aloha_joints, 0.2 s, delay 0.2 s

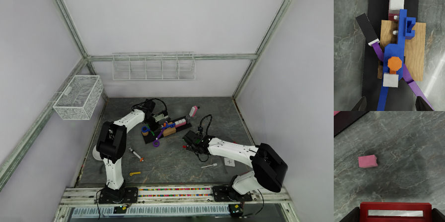R joints 47 87 50 -39 27 58, 254 -147 73, 47 -15 -87, -26 -97 3, 84. L joints -20 112 84 -41 17 40, 396 103 89, 20 -40 -89, -89 -45 0, 60. Camera -114 58 871, 64 -2 -77, -2 -100 1
[-0.357, 1.948, 1.458, -0.718, 0.305, 0.702, 0.64, 0.824, 1.512, 0.865, -0.675, 0.469, 1.010, 0.90]

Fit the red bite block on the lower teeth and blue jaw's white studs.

[-0.364, 1.925, 1.445, -0.674, 0.323, 0.663, 0.65, 0.722, 1.567, 1.000, -0.569, 0.329, 0.625, 0.77]
